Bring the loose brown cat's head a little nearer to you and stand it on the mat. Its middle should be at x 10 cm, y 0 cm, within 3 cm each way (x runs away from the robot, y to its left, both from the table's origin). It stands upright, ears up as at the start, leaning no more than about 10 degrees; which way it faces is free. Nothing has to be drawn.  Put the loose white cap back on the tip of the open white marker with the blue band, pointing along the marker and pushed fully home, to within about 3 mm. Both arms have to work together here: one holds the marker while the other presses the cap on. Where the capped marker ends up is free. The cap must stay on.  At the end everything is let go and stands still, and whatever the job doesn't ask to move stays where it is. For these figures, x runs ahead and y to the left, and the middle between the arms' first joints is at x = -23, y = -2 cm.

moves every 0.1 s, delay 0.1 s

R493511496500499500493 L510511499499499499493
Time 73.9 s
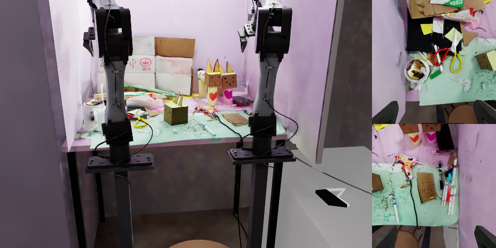C520 R564553590495588547599499514093 L429552574495588547599499513092

R487522491499498500493 L521522498499498499493
R482526487500497500500 L528526497499497498500
R481523485502498500493 L528523495500494498493
R481522485503498500493 L527522495501492499493
R482523485 L526523495501491498500
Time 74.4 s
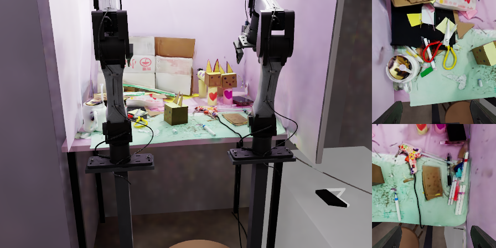C520 R557565586491590544598500519080 L440565574498591542599497510079

R483524486502499500493 L525524495501491498493
R483525486502500500493 L525524496501490498494
R483524487502500500500 L525524496501491498500
R483525487501500500493 L525524497501490498493
R484525487502500500493 L525524497501490498493
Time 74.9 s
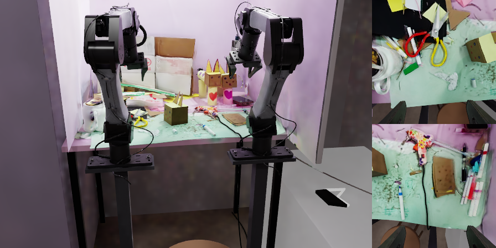C520 R549578580489590542597500525070 L453578572498592539599496513070

R484525488502500500500 L524524497501490498500
R484525488502500500493 L524524497501490497493
R484525488502501500493 L525525498501490497493
R485525488502501500500 L525525498501491497500
R485525489502501500493 L525528498500491498493
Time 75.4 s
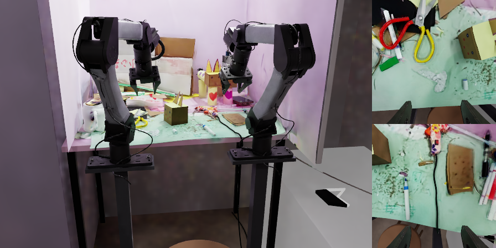C520 R541591574488591541595500530060 L465590571499592538598494518060

R484525489502501501493 L525529499499491498493
R484525489502501501500 L525529499499491498500
R484525489502501501493 L526529499499491498493
R484525490502501500493 L526529498499491498493
R486524491 L524528499499491498500
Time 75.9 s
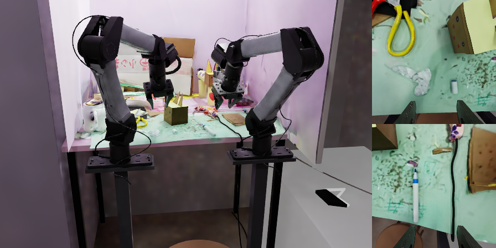C520 R533604568486591539594500535048 L478603570500594535597492522047

R492516495502503500500 L515519499500492498500
R494514496501503500493 L512515500501493499494
R493512498502502500493 L512512501501494499494
R492513497 L513513501501495499500
R494511497 L510512500500495500500
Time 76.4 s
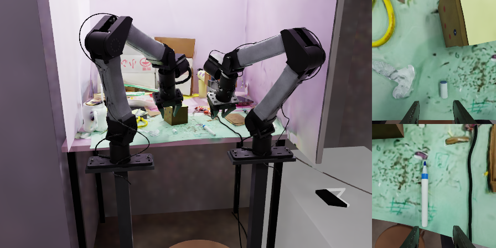C520 R528611565485591539593499536041 L484611569500594534596491527042

R496509498501502500500 L508510500501495500500
R497507500 L507508501501496500500
R496506500 L506507501501496500500
R496505500502500500500 L505507501501497500500
R496505500 L506506501501497499500
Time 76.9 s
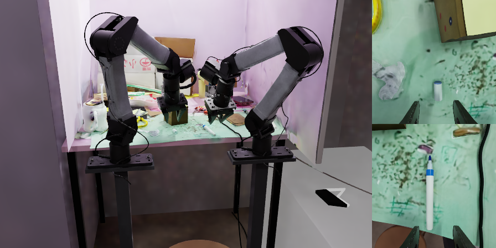C520 R527615563485591539593500536041 L487614568499594533595490529042

R497505500 L505506501501497500500
R498503500 L504504501
L502503501
R499499502 L501500502
R500499503 L501500502
